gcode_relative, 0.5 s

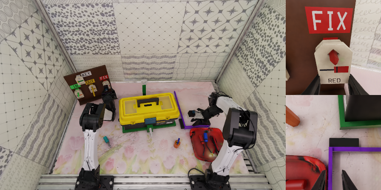R 321 -279 65, -6 54 -84, 100 8 -2, 28. L 594 309 92, 96 28 2, 28 -96 0, 46. Camera -107 29 895, 62 2 -78, 0 -100 -2

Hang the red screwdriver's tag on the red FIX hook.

T1 G91 G1 X0.0 Y0.0 Z0.0 A0.0 B0.0 C0.0 S27.6
T2 G91 G1 X0.0 Y-1.1 Z-0.9 A0.5 B0.5 C-0.6 S57.9
